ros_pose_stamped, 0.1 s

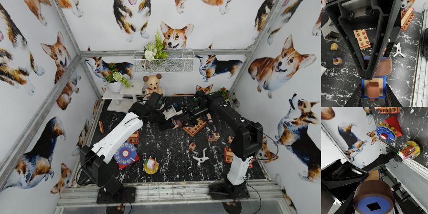R 287 -38 273, -29 90 -33, -30 -41 -86, 51. L 277 1 275, 18 -64 -74, -95 -30 4, 31. Camera -130 71 884, 65 -2 -76, -3 -100 0
right_pose: {position: {x: 0.2871, y: -0.0383, z: 0.2732}, orientation: {x: -0.814, y: 0.043, z: 0.209, w: 0.540}}
right_gripper: {position: 0.0515}
left_pose: {position: {x: 0.2774, y: 0.0008, z: 0.2746}, orientation: {x: 0.757, y: -0.546, z: 0.278, w: 0.224}}
left_gripper: {position: 0.0308}

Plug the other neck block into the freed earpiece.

right_pose: {position: {x: 0.2870, y: -0.0383, z: 0.2732}, orientation: {x: -0.814, y: 0.044, z: 0.210, w: 0.540}}
right_gripper: {position: 0.0680}
left_pose: {position: {x: 0.2775, y: 0.0024, z: 0.2728}, orientation: {x: 0.757, y: -0.548, z: 0.276, w: 0.225}}
left_gripper: {position: 0.0000}
